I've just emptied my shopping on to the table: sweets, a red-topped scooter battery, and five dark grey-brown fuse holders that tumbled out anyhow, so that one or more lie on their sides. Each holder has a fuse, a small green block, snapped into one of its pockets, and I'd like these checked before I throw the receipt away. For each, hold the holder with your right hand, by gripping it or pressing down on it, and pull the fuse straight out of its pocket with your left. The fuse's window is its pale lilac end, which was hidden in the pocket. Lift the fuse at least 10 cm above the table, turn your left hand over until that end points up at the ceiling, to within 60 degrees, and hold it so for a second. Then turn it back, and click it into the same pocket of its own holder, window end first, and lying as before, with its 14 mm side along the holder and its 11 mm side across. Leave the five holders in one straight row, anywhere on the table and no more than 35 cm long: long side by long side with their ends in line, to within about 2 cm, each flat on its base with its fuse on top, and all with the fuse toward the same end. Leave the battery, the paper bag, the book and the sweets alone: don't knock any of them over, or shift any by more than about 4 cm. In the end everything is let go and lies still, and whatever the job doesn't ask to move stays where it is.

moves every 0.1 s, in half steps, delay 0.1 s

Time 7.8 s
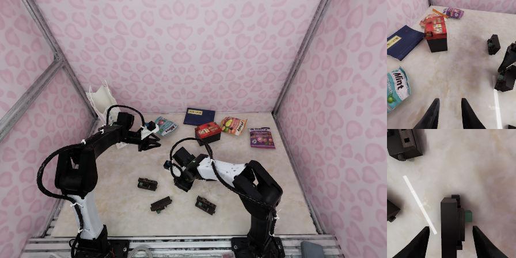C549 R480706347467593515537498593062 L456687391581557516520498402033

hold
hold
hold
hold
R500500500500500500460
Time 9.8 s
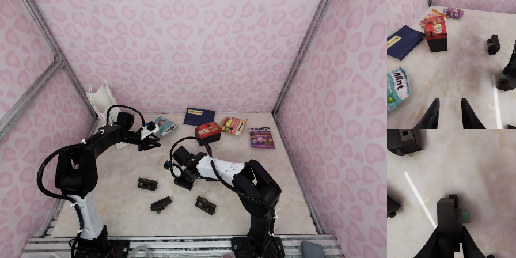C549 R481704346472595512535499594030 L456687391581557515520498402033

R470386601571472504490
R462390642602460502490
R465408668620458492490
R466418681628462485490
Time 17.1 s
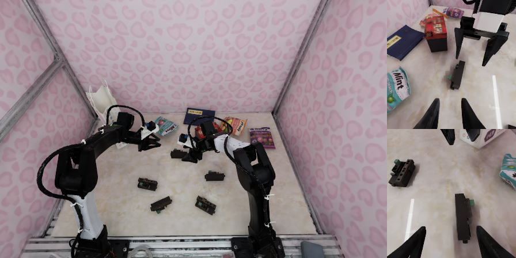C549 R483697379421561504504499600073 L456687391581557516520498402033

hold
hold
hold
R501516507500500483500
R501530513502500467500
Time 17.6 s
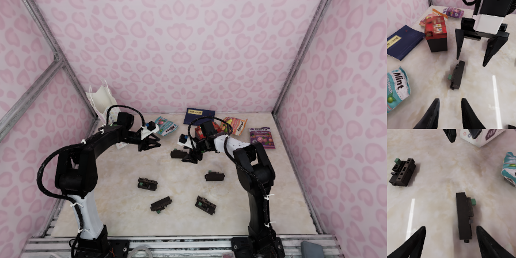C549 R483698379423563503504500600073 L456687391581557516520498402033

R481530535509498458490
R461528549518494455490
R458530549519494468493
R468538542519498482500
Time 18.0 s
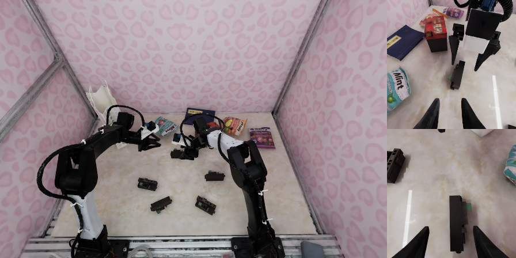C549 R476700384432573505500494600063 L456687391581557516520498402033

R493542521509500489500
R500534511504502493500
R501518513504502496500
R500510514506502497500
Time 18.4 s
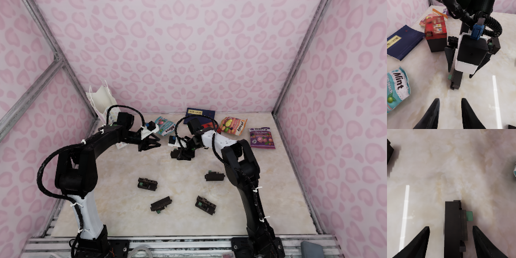C549 R475705384435576504499495600062 L456687391581557516520498402033

R500508514506502497500
R500508514506502497500
R500508514506502497500
R500508514506502497500
R500508514506502497500
R500502511506502497500
R498498510
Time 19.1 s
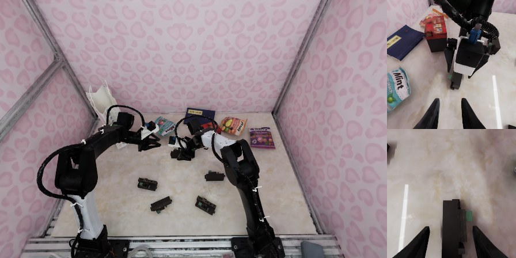C549 R475707385436577505500494600062 L456687391581557516520498402033

R498494507
R499494504
R497494503
R496494501
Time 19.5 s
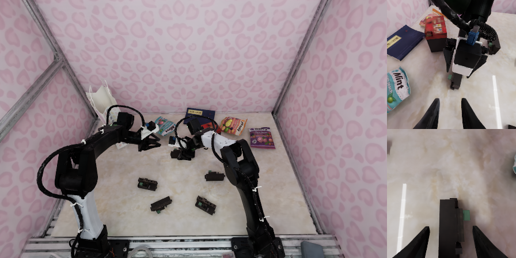C549 R475707386436577506501492600062 L456687391581557516520498402033

R496494501
R497494500
hold
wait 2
R499498499500498500460
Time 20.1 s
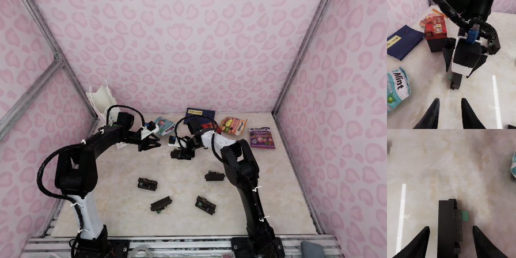C549 R475706386436577507501492600053 L456687391581557516520498402033

R499498499500498500460
R499500499500498500460
R500502497499500501471
R500502497499500501471
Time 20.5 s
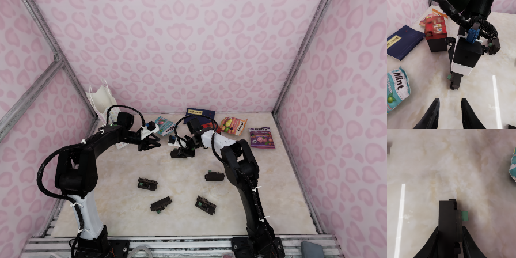C549 R475706387436576507500491600030 L456687391581557516520498402033

R500502497499500501471
R500502497
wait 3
R500502497
hold
R507480490496500496490
R512456486493500493490
R506418506511500495490
R497382531531500500490
R494374545566502502490
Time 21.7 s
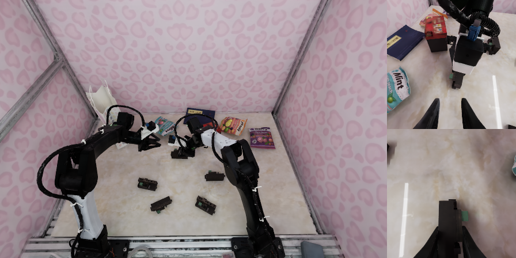C549 R475703386438578506500492600030 L456687391581557516520498402033

R492370549595502503490
R497386531609506503490
R498402524615510503490
R500436520600514506490
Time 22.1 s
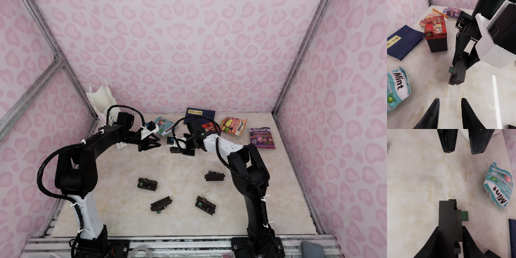C549 R476697381439570535497453588030 L456687391581557516520498402033

R501452521586516508490
R500478528562514509490
R500498528544512511490
R497494528528508509490
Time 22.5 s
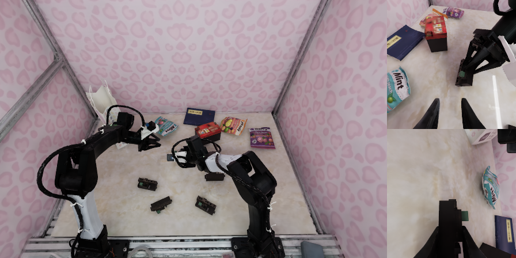C549 R477704378440563549497437578030 L456687391581557516520498402033

R498506521517506506490
R498502518511506503490
R498492518511506503490
R497480520511506503490
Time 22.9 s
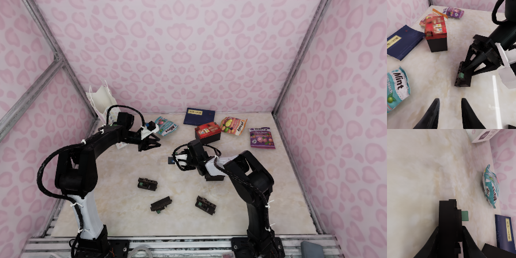C549 R477707378440562550498436576030 L456687391581557516520498402033

R497480520511506503490
R498482518511506503490
R498480518511506503490
R497482517508504503490
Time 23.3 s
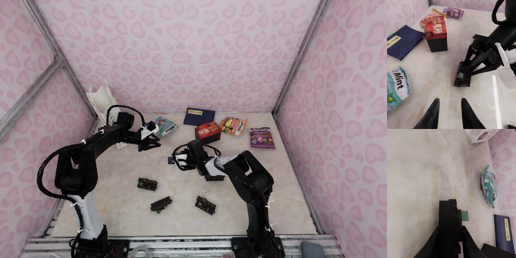C549 R477706379440560552499434575030 L456687391581557516520498402033

R498488513507504502490
R500492508
R498494507
R499496504
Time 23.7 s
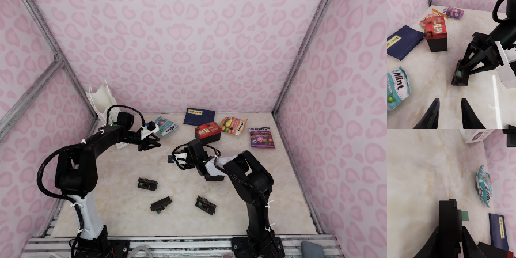C549 R477705380440558555501432573030 L456687391581557516520498402033

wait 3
R497500503501498501490
R496504504503498503490
R496508504
R497512503
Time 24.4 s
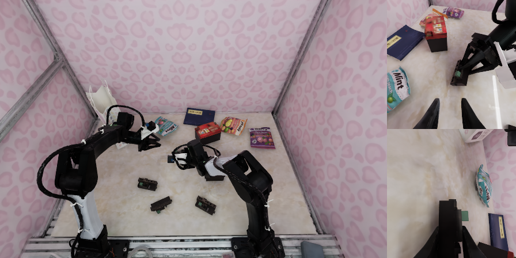C549 R476706381440558555501431573030 L456687391581557516520498402033

R499512499500498500490
R501514496
R503510494497498500514
R504508493497498500512
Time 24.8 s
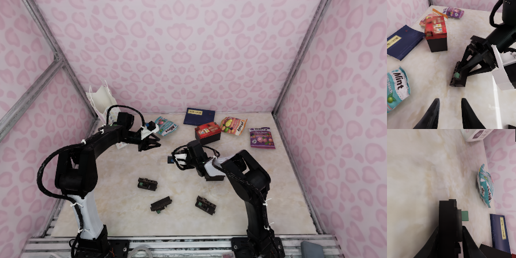C549 R476708381440558556501431573030 L456687391581557516520498402033

R506506492497498500511
R509506489
R519506473494498497500
R529504461490496496500
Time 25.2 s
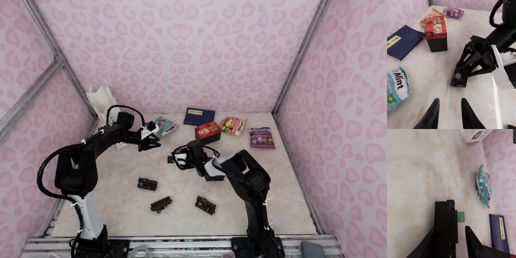C549 R476708381440557556501431572042 L456687391581557516520498402033

R536486445483496494500
R536456443479494498500
R526442441460490505506
R519452437440486510506
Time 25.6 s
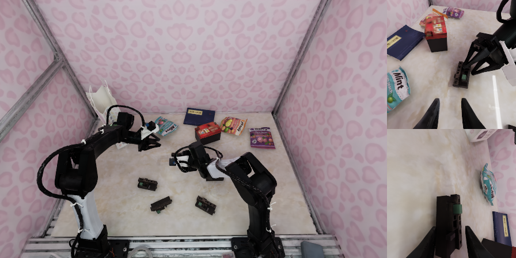C549 R479701375437561549499437577046 L456687391581557516520498402033

R518474447408484520517
R516482454384486529514
R516496468385490534517
R516526468386494532510
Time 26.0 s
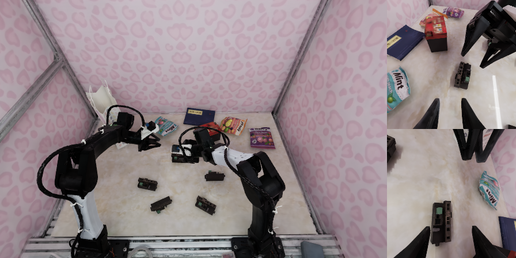C549 R480690380427562528503463593065 L456687391581557516520498402033

R516552465413494520508
R515550472440496510500
R510528470463496505500
R506510472474498505500
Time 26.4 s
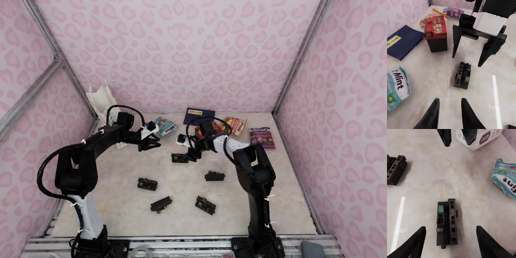C549 R482697382423563510504490599073 L456687391581557516520498402033

R507502473479498504500
R509504475480498503500
R509504475482498501500
R509504475482498501500
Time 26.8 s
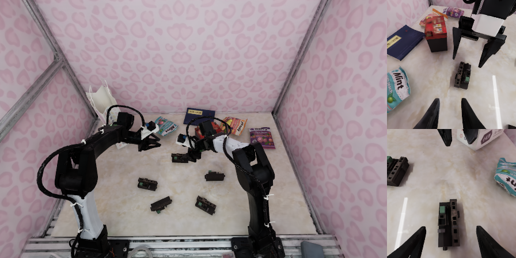C549 R482697381422562508504493600073 L456687391581557516520498402033

R509504478484498501500
R507504485487500501500
R504502490492500500500
R502502493
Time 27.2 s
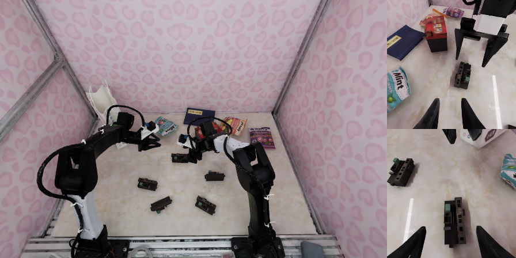C549 R483697379421562504504499600073 L456687391581557516520498402033

hold
hold
hold
hold
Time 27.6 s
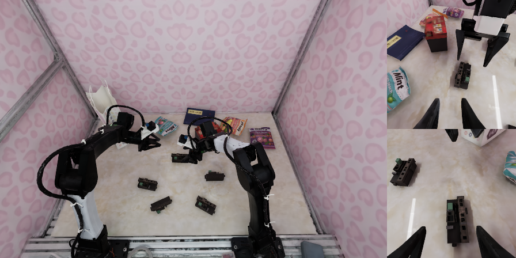C549 R483697378421562503504500600073 L456687391581557516520498402033

R496504507507496504500
R493510513511494506500
R494534517513492507500
R497560520511492506500
R504574518508492503500
R507574513507494502500
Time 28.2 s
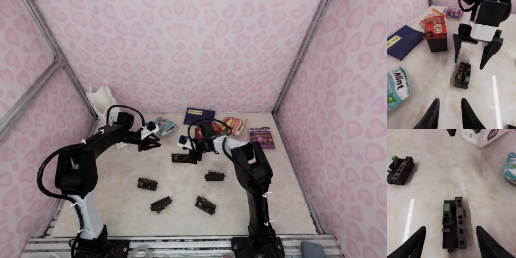C549 R482703380420560502502498600073 L456687391581557516520498402033

R508556506503496500500
R508540500501500499500
R506526497
R504522496
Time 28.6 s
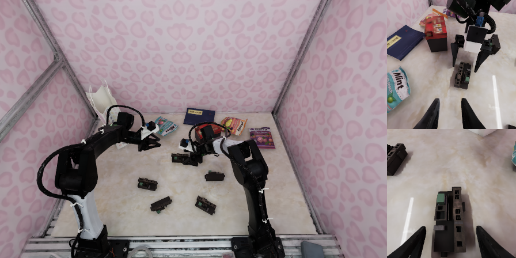C549 R483709381420560502501498600073 L456687391581557516520498402033

R504520496
R504520496
R506522494
R506520494
